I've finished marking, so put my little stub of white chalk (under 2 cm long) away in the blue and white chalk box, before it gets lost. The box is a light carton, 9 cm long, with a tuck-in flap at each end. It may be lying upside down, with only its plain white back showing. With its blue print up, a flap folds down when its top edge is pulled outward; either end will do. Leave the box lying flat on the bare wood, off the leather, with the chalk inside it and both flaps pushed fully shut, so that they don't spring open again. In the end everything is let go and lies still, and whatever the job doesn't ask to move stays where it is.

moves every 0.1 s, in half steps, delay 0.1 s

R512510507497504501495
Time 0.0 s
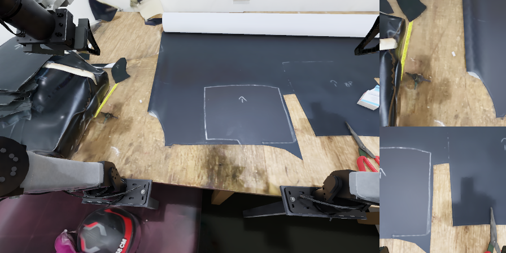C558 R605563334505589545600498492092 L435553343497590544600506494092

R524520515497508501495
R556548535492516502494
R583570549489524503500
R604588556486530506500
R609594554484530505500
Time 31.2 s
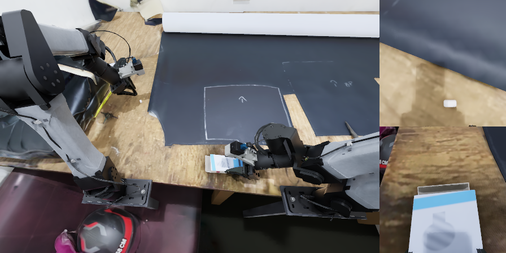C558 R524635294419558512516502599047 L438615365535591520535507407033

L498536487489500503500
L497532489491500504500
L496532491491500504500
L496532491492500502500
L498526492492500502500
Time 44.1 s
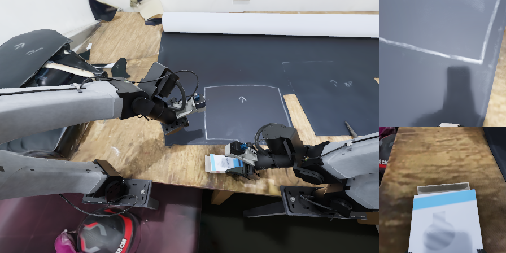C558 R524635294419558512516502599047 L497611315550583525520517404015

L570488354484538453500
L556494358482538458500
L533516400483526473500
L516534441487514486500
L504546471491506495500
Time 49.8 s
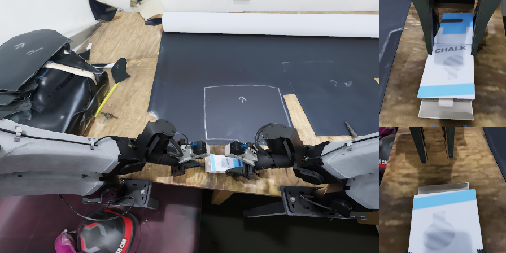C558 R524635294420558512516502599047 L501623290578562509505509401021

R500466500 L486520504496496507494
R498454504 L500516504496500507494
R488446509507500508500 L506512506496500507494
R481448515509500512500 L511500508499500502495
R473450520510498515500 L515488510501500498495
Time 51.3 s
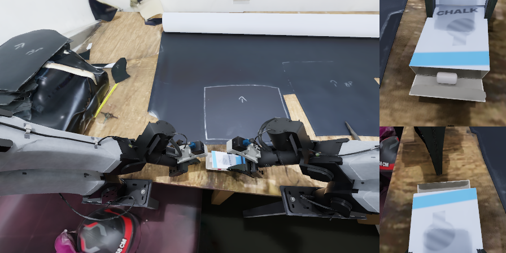C558 R524629294420559513517502599047 L500627290575566509506506400000

hold
hold
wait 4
L510498499500502500500
L519496499499504502500
L522494498
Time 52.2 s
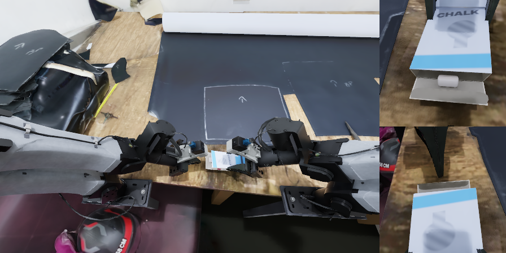C558 R524629294420559512517502599047 L501625291575565509506507400000

L521498495499506502500
L515500490499506502500
L513498489500506500500
L513490489501506498500
L515486490502506496500
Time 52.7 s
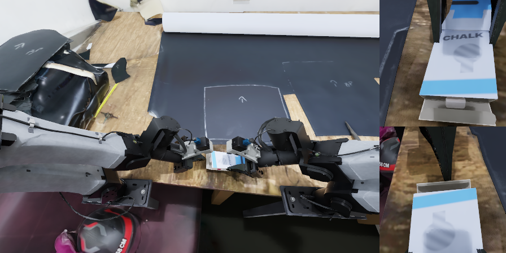C558 R524629294420559512517502599047 L504623292576564509505507400000

L517482489503506495500
L517482489503508495500
L519484490502506496500
L519488490502506496500
L515490490501506498500
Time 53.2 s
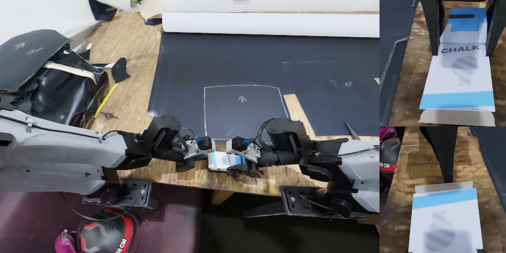C558 R524629294420558512516502599047 L507621292578562508503509400000

L509498491
L506502489
L502506488
L502506488
L501506489
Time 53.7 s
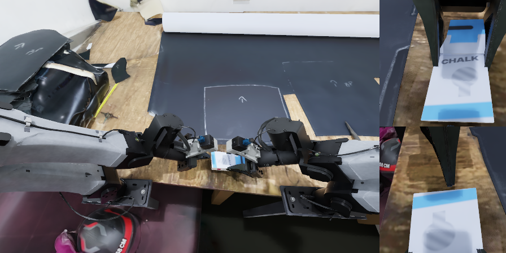C558 R524629294420558512516502599047 L508620292579561507502510400000

L499506493
L498506495
L498506495
L499506497
L498504499
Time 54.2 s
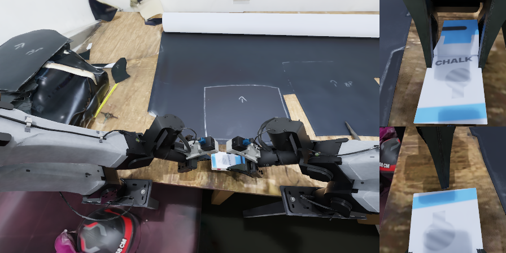C558 R524629294420558512516502599047 L508620291579561506501509400000

hold
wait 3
L495502502
L488504501500496500500
L478504502
L470506502501494498500
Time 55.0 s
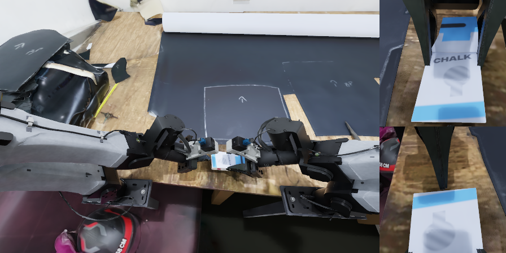C558 R524629295420559512517502599047 L508620291579562506501509400000

R501510498 L458508498502492496500
R501518498 L454510500503490495500
R504520497 L464506503502490496500
R508528493 L472504505503492495500
R511530492 L474502506503492495500
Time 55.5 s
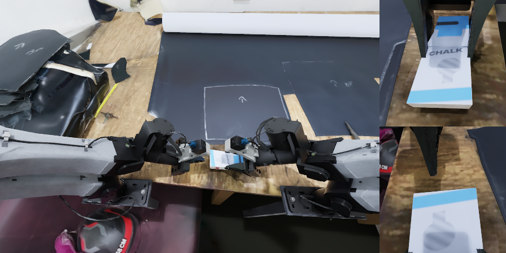C558 R522629296419557513517501599047 L503619290581558510503511401000

R515536490496500495500 L472504505503492495500
R516534488497500494500 L478502504503492495500
R515532490497500494500 L480508503501494498500
R513532489 L484512505
R513530489 L486512506
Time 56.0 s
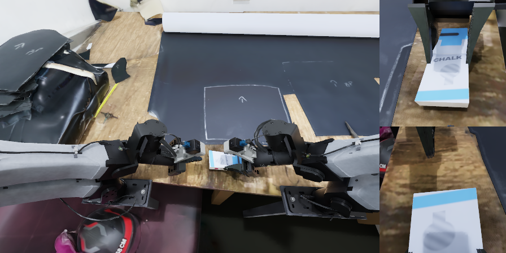C558 R522632296419557513517501599047 L501618290583555512506514401000

R517526486496500495500 L485514503
R514518487 L487512502
R514516487 L490510501
R513514489 L494506503
R513514489 L496502503
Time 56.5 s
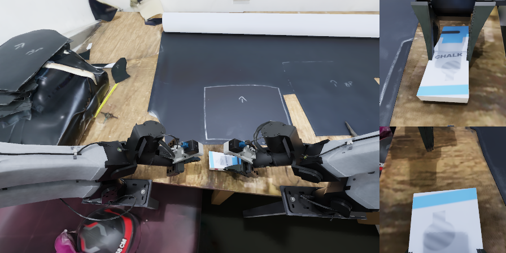C558 R523634296419558513517501599047 L500619290582555513507513401000

R509512491
R506508492
R506510492
R506508492
R506508492
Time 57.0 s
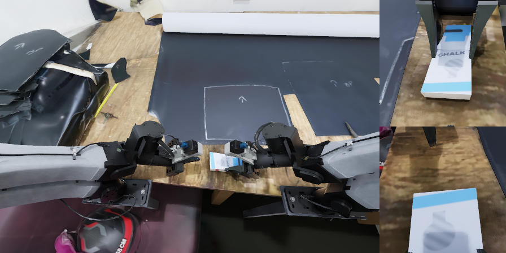C558 R523635295419557514517501599047 L499620290582555513507513401000

R506508494
R506508494
R506508494
R505506496
hold
hold
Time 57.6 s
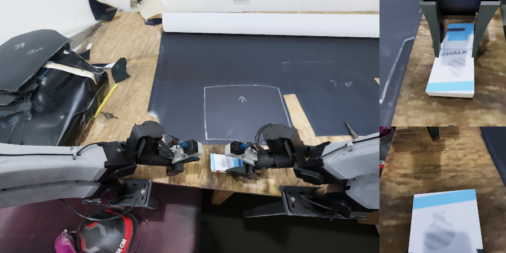C558 R524635295420558513517502599047 L499620290582555514508513401000

hold
R500502500500498500533
R500500500500498500533
R497498505503500499517
R494492511
R495492513
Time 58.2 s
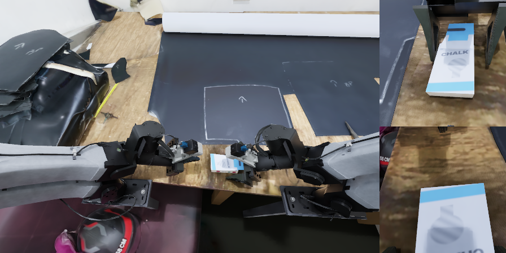C558 R525637293420559510515504599079 L499620290582555514508513401000

R494492511
R499480511 L496490500500500500509
R504468509 L493480501500500500509
R511442508504502505500 L489458503501500498520
R516418513507502508500 L492438507503502495515
R519386519510500515500 L497418510506502489521
R521364520513496518500 L498412508508506489514
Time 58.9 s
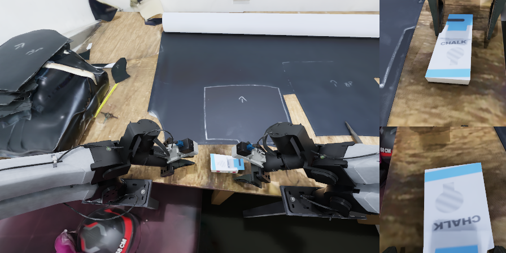C558 R533632292426566510520507598079 L495616290579559514510510401028

R512376516516492520500 L500428504507506490512
R502396513516488520500 L504440502507508490506
R494432506512488516500 L506458501506508492500
R489452503510490515500 L506468501506508494500
R486462504509492514500 L509474500505506496500
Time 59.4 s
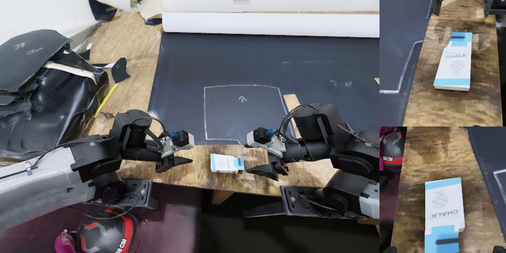C558 R537619293423563512519504598079 L494609290581557515510511401039

R486466504508494511500 L509474500505506496500
R488468505506494510500 L509476500505506496500
R488470505506494510500 L509476500505506496500
R491474504504496509500 L506482501505504496500
R494484503503498506500 L503490499
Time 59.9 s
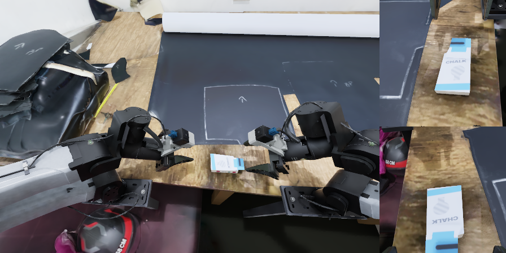C558 R536616294421560511517503599079 L495606291582555514508513401039

R496490503
R496492503
R498496504
hold
hold
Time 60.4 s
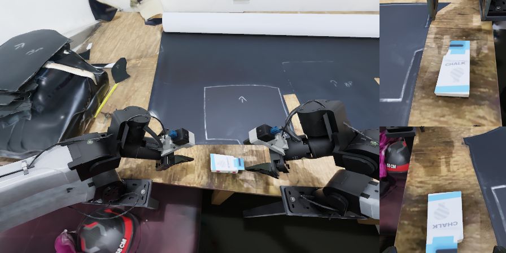C558 R535614294420558512516502599079 L495606291582555514508513401039

hold
hold
hold
hold
hold
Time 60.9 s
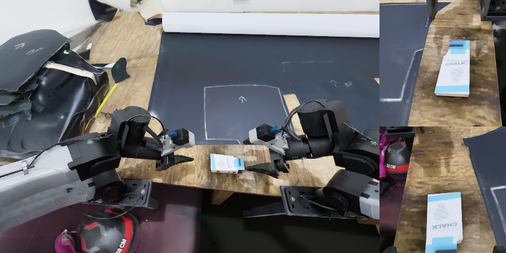C558 R535614294420558512516502599079 L495606290582555514508513401039

hold
hold
hold
hold
hold
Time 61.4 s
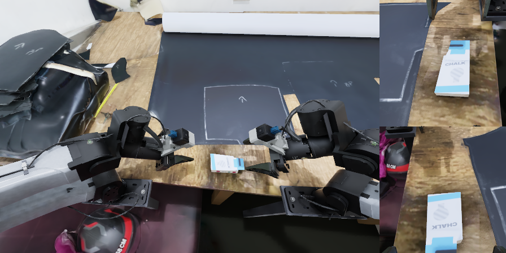C558 R535614294420558512516502599079 L495606290582555514508513401039

hold
hold
hold
hold
hold
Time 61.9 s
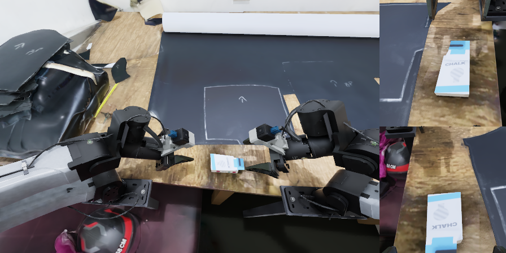C558 R535614294420558512516502599079 L495606290582555514508513401039

done
